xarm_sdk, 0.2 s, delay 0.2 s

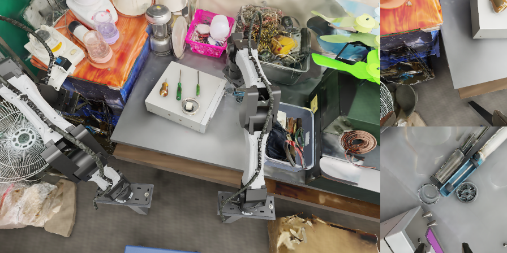R 488 -170 111, 19 -12 -98, -69 -72 -4, 34. L 236 387 282, 53 -21 -82, -34 -94 2, 92. Camera -156 -18 884, 47 3 -88, 9 -100 2
right.set_servo_cartesian([488.1, -169.7, 111.2, -177.5, -12.6, -44.5])
right.set_gripper_position(313)
left.set_servo_cartesian([236.1, 387.4, 281.5, 178.6, -34.6, -19.1])
left.set_gripper_position(842)

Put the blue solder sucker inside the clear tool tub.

right.set_servo_cartesian([513.8, -275.4, 79.4, -171.6, -12.1, -81.3])
right.set_gripper_position(306)
left.set_servo_cartesian([236.1, 387.4, 281.5, 178.7, -34.7, -19.2])
left.set_gripper_position(848)
